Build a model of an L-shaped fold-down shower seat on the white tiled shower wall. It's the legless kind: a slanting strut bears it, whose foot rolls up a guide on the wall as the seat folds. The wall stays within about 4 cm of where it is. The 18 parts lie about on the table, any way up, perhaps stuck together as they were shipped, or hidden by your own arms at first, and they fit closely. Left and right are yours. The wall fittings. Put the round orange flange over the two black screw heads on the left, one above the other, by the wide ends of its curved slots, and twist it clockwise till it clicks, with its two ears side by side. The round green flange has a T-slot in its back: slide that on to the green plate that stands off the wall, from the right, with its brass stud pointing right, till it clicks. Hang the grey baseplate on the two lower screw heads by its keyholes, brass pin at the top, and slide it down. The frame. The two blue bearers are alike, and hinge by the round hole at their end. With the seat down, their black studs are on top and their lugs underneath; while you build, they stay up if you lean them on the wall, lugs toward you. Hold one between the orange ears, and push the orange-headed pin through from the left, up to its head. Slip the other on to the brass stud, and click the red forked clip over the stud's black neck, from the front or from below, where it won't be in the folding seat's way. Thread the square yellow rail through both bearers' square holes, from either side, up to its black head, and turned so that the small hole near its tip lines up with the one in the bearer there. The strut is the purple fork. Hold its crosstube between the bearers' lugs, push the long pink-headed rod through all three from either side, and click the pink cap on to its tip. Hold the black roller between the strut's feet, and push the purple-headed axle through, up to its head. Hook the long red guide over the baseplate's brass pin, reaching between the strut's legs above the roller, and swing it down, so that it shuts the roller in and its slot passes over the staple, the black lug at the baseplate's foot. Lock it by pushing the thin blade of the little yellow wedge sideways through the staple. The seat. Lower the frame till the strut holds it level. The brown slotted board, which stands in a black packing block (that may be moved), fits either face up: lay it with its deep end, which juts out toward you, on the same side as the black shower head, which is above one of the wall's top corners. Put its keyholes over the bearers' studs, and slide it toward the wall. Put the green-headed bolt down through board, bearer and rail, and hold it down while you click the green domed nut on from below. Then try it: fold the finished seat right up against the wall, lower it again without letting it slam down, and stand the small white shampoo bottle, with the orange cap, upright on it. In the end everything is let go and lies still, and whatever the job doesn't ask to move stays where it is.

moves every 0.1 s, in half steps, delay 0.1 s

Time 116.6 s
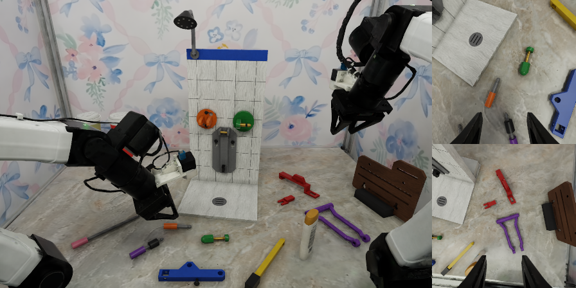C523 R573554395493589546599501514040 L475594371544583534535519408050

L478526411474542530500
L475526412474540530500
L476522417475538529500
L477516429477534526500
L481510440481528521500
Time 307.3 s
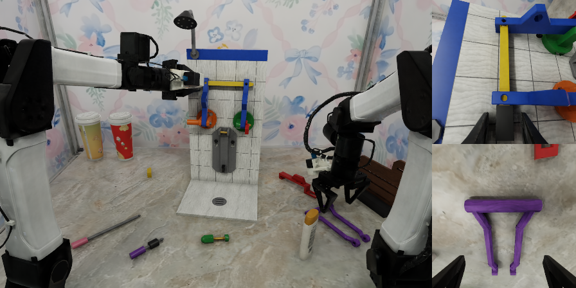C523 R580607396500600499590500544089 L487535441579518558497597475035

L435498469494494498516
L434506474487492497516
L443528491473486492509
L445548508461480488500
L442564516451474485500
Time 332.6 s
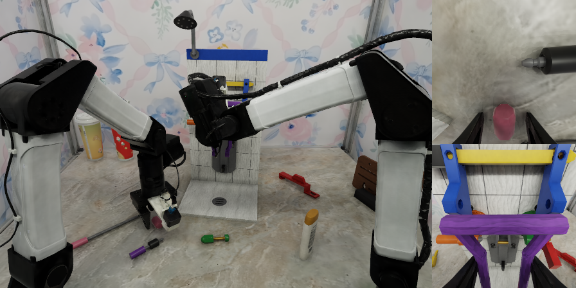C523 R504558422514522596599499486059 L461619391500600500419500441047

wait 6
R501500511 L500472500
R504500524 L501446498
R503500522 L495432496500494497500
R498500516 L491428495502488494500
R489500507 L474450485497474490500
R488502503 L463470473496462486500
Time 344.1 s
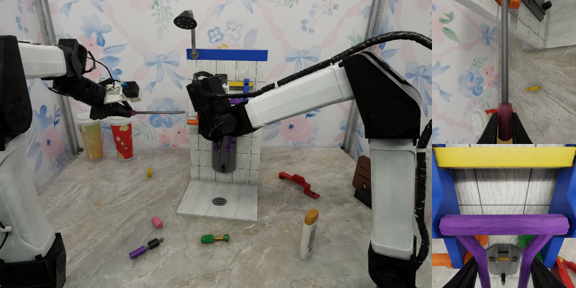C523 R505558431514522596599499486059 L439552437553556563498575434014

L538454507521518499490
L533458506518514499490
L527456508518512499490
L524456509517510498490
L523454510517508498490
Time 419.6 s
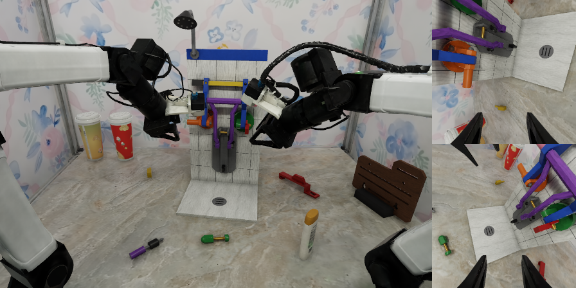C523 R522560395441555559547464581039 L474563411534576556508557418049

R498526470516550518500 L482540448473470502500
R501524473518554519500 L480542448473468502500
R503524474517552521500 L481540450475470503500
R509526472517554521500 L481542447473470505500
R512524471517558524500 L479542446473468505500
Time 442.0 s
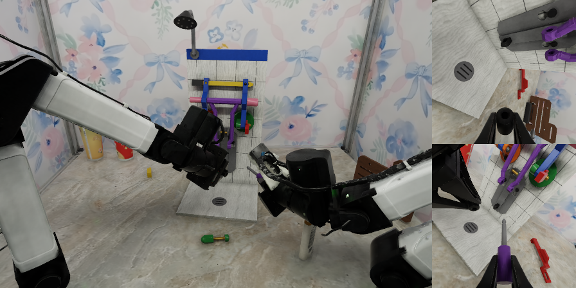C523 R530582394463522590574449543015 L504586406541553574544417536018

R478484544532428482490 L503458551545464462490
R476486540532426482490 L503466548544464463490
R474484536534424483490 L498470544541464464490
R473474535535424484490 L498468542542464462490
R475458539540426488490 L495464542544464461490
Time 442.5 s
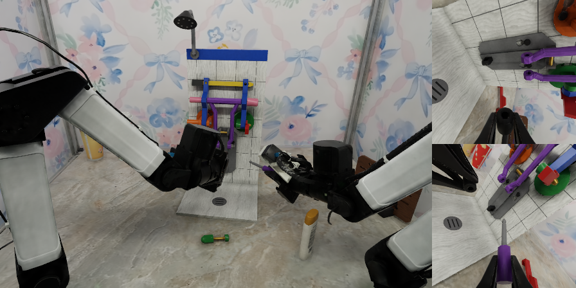C523 R536586409442521579553436556015 L504584413533529590523405522018

R478454541541428489490 L493464541544464461490
R485464539538430487490 L491464559540466465490
R490476535535432484490 L490464574538470468490
R487486513527446488490 L495458562531478476490
R490498510521450489490 L492458542524484483490
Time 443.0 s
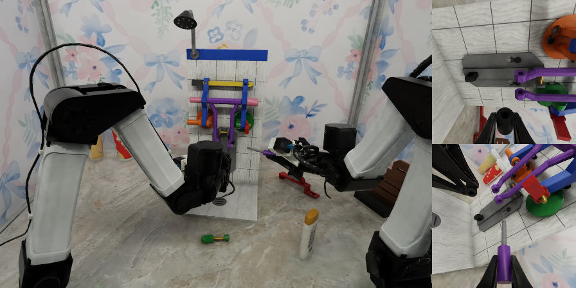C523 R538579423422511562530420552015 L505583422520507598505400506018

R494510508514452488490 L492466519516490490490
R499512517511458489490 L499478512511494493490
R490512513506466492490 L500488510508496496490
R472520496499472494490 L501492511507496498490
R467524494495476496490 L501496508
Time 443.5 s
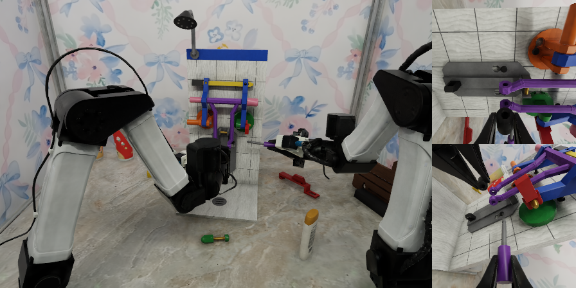C523 R538577429413510548515413546015 L504579424517500599500400500018

R467522494494480498490 L499502507
R468520495494482498490 L498502503
R471518495493484499490
R472518496493486499490
R473520499493486499490
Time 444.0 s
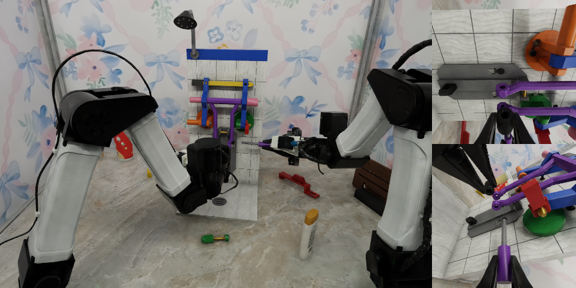C523 R534577430411511543511411545015 L504579425516499599500400499018

R477520497493486499490
R482520494493488499490
R486518489492490501490
R487518487492490501490
R487518487492490501490
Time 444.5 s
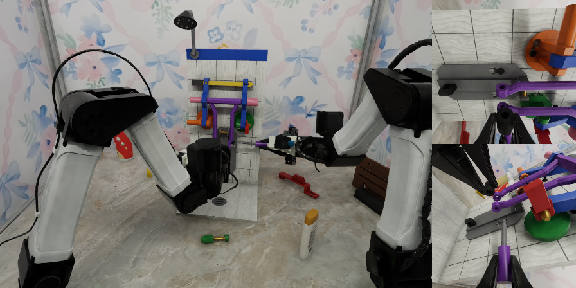C523 R533577431410512542509411545015 L504579425516499599500400499018

R487518487492490501490
R489516491492492501490
R492510494494494501490
R497502498
hold
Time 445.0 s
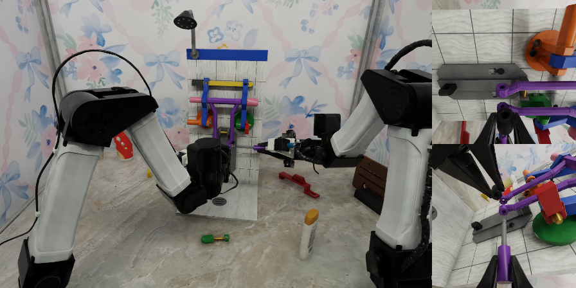C523 R531580429408513538508413549015 L504579425516499599500400499018

hold
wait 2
R496500502 L501504506
R493500502 L501504511
R490500503 L502504517
R492500504 L500502516
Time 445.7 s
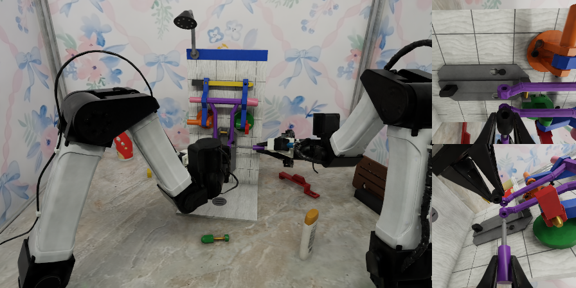C523 R530580429408513537507413549015 L504579426515499599500400499018

R491500505 L503500510
R488500509 L505500504
R491500508 L506500499
R497498510 L506500499
R503496510502506501490 L506500499
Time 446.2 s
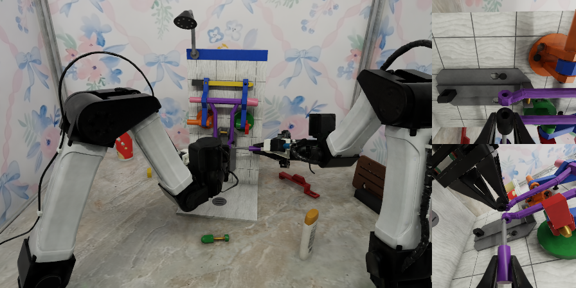C523 R528580429407513535506413549015 L504579428514499599500400499018

R503496510502506501490 L506500499
R504498508500506500490
R504498508500506500490
R502498507
R502498504
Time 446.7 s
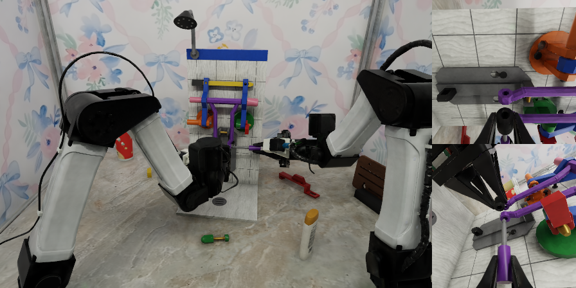C523 R528580429408513537507413549015 L504579428515499599500400499018

hold
hold
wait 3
R496500499
R491500498
R486500499
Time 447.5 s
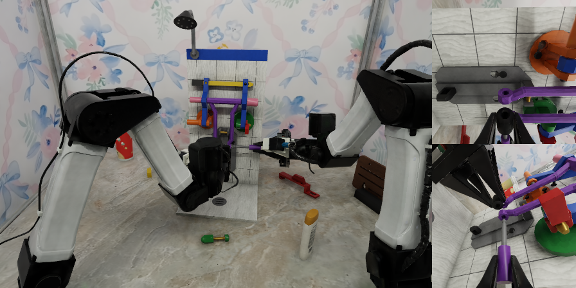C523 R528580430408513538508413548015 L504579428516499599500400499018

R482500501
R486500502
R492500504
R498500506
R499500504
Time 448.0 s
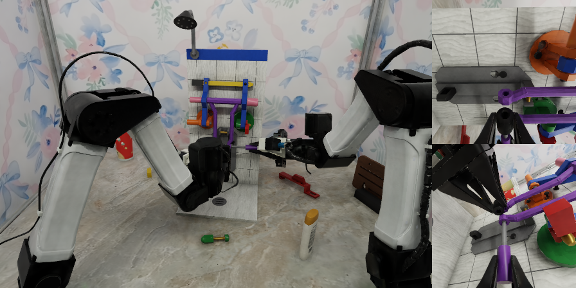C523 R525580429408513538507413548015 L504579428516499599500400499018

R499500504
hold
hold
hold
hold
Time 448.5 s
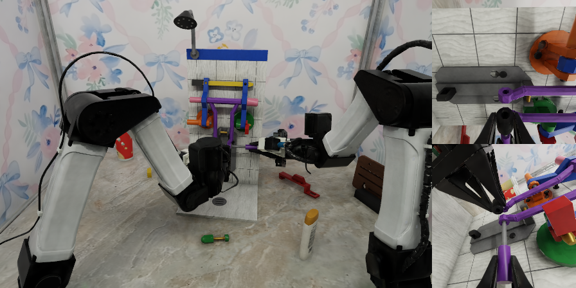C523 R525580430408513538507413548015 L504579428516499599500400499018

hold
L499500504
L500500510
L500500516
L501500518
L502502514
L502502507
L503502502
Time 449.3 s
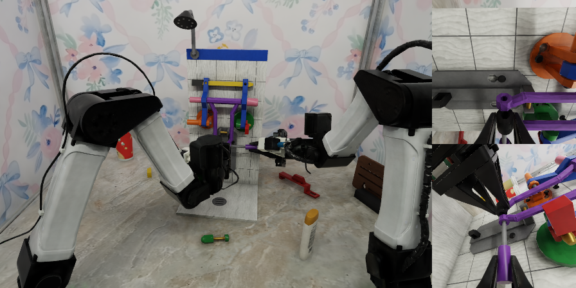C523 R525580430409513538508413548015 L504579430515499599500400499018

hold
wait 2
L502502504
L503500510
L504500514
L503500515
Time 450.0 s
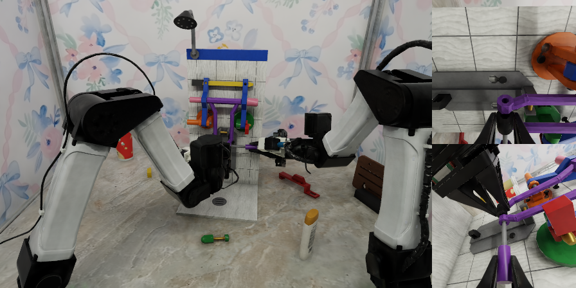C523 R525580430409513538508413548015 L504579432515499599500400499018

L503500510
R499502494 L503500505
R498502493
R498502493
R498502493
R498502493
R498502493
R498502493
R498502493
R498502493
R498502493
R498502493
R498502493
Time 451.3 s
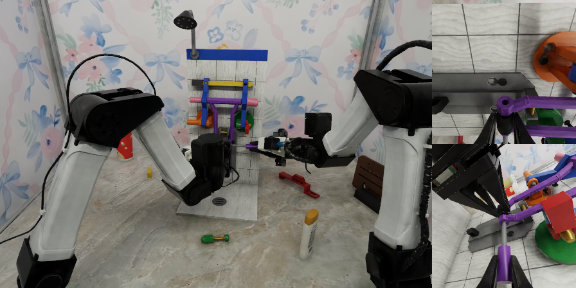C523 R526579431409513540508412547015 L505579433515499599500400499018

R498502493
R498502493
R498502493
R498502493
R498502493
R498502493
R498502493
R498502493
R498502493
R498502493
R497502495
R497502495 L497500500
R497502495
R497502495 L494500501
R497502495 L494500501
R498502496 L494500501
R497502495 L492500501
R497502495 L492500501
R497502495 L492500501
R497502495 L490500500
R497502495 L490500500
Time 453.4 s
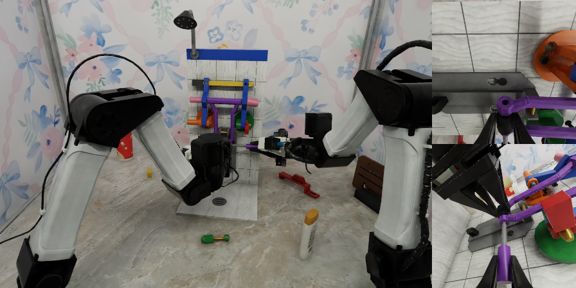C523 R526579431409513540508412547015 L505579433516499599500400499018

R497502495 L490500500
R497502495 L490500500
R497502495 L490500500
R497502495 L490500500
R497502495 L490500500
R497502495 L490500500
R497502495 L490500500
R497502495 L488502499
R497502495 L487500500
R497502495 L486500499
R497502495 L486500499
R497502495 L484502498
R497502495 L484502498
R497502495 L481502498
R497502495 L484502498
R497502495 L482502496
R497502495 L482502496
R497502495 L482502496
R497502495 L482502496
R497502495 L482502496
R497502495 L482502496
R497502495 L482502496
R497502495 L484502498
R497502495 L484502498
R497502495 L487502497
R497502495 L487500497
R497502495 L490502497499494502490
R497502495 L490502497499494502490
R497502495 L490502497499494502490
R497502495 L491502498499494502490
R497502495 L491502498499494502490
R497502495 L491500498500494500490
R497502495 L492502497499494502490
R497502495 L492502497499494502490
R497502495 L491502498499494502490
R497502495 L491500498500494500490
R497502495 L492502497499494502490
R497502495 L492500497499494502490
R497502495 L491502498499494502490
R497502495 L491502498499494502490
R497502495 L492502494499494502490
R497502495 L493500492499494502490
R497502495 L493502489
R497502495 L493502487
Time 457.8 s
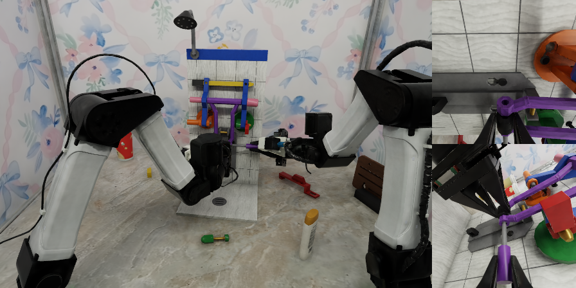C523 R526579431409513540508412547015 L505579433517499599500400499018

R497502495 L492502484
R498502496 L494502482499498502490
R498502496 L492500481
R497502498 L492502481
L492502481
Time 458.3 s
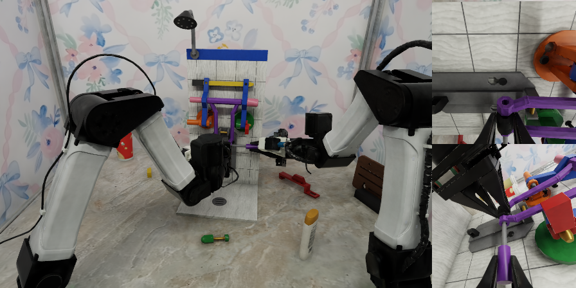C523 R526579431409513539508412548015 L505579433516499599499400499018

L492502484
L491502485
L491500485
L491500485
L491500485
L491502485
L491502485
L491500485
L491500485
L491502485
L491502485
L491500485
L491502485
L492500484
L491502485
L491500485
L491500485
L493502479
L494502472
L492502468
L494502465
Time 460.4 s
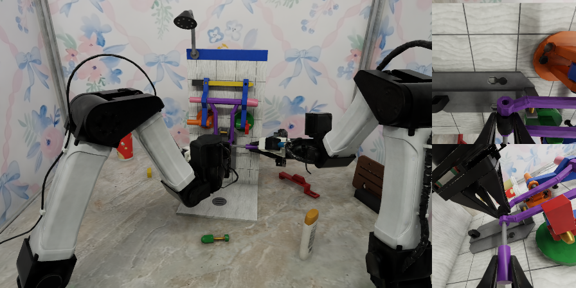C523 R525580430408513537507413548015 L505579432516498599499400499018

R502500504 L495500468
R504500508 L495500473
R504498511503506500490 L497500478
R506498512503506500490 L497498478
R506496512503508500490 L499496479
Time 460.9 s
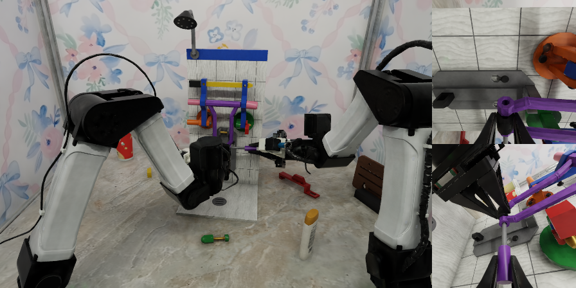C523 R525580429407514535507414550015 L504580430515500599500400499018

R506494512504506501490 L498494480
R508490516507508501490 L497486485
R511484521510508500490 L496482489
R511484521510508500490 L499482492
R513486523508510499490 L499486494
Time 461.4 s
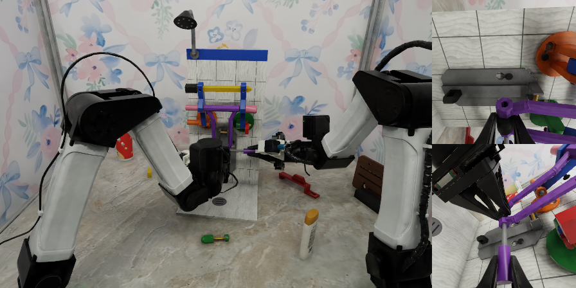C523 R524581427407514533506414551015 L504581428515501599502400501018

R513488523507510501490 L500490497
R511492521506510499490 L501492498
R508494519503510500490 L502494497
R507496513501506498490
R502498504 L496504505
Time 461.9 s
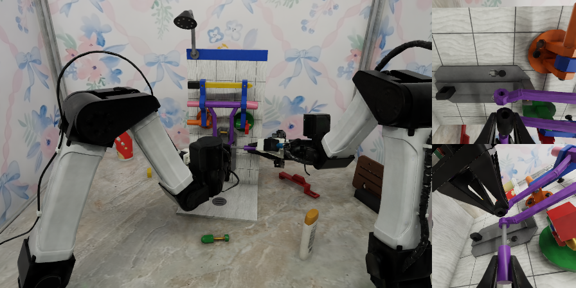C523 R525580430409513538508413548015 L505579427516499599500400499018

L492508507
R499498494 L492508507
R498500493 L496508505
R498500493 L498508503
R498498493 L498508503
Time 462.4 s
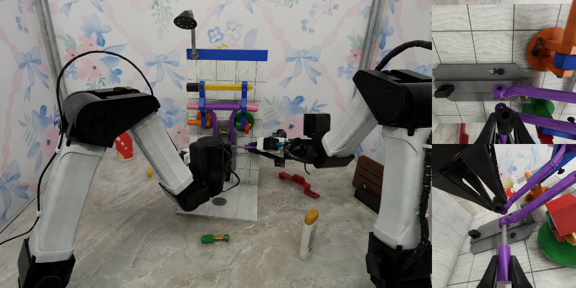C523 R525580431409514539508413549015 L505579427516499599500400499018

R498498493 L498508503
R498496493 L498508503
R497496495 L498506503
R498494496 L498506503
R497494498 L499506502
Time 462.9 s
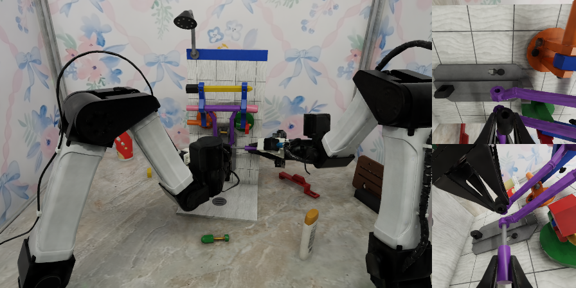C523 R525580430408514538507414550015 L505579427516499599500400499018

R498496499 L500506500
R498496499 L500506500
R498496499 L500506500
R500496500 L500506500
R500496500 L500506500
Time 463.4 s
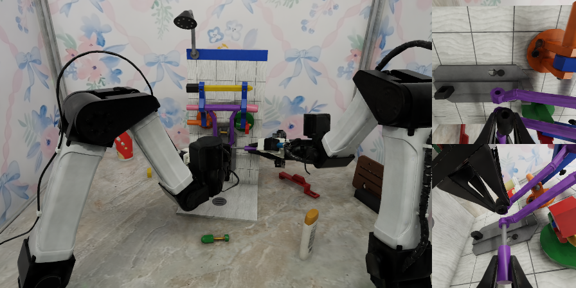C523 R525580430408514537507414550015 L505579427516499599500400499018

R500496500 L500506500
R500496500 L500504500
R499496502 L502504501
R499496502
hold
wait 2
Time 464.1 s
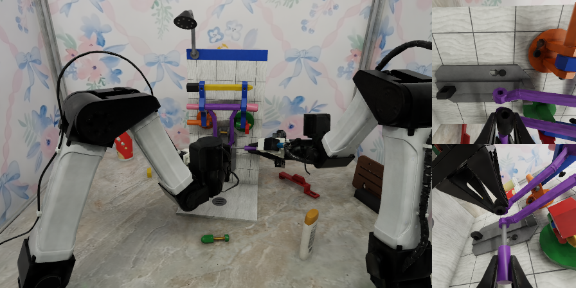C523 R525580430408514537507413549015 L505579427516500599501400499018

hold
hold
hold
hold
hold
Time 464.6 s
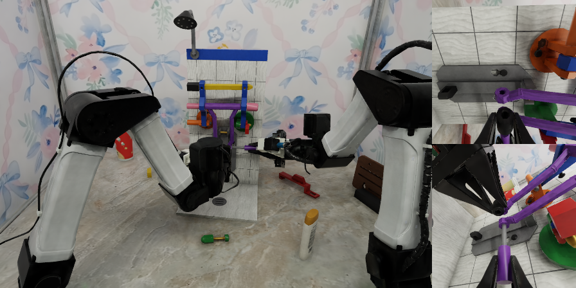C523 R525580430408513537507413549015 L505580427516500599501400500018

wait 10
R502498501
R500498500
R501496498
R501496498
R501494498
R501494498
R501494498
R501492498
R500492497
R500492497
R500492497
R500494500
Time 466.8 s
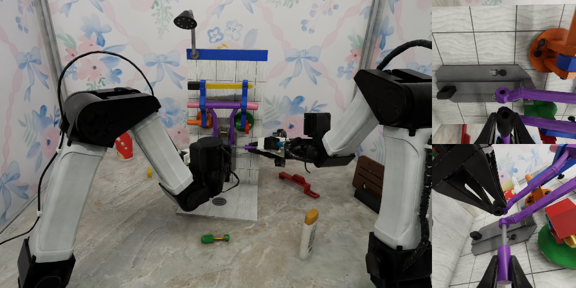C523 R525580430408514537507414550015 L505579427516499599501400499018

R500494500
R500494500
R498494499
R498494499
R500494500
R500494500
R500494500
R498494499
R500494500
R500496500
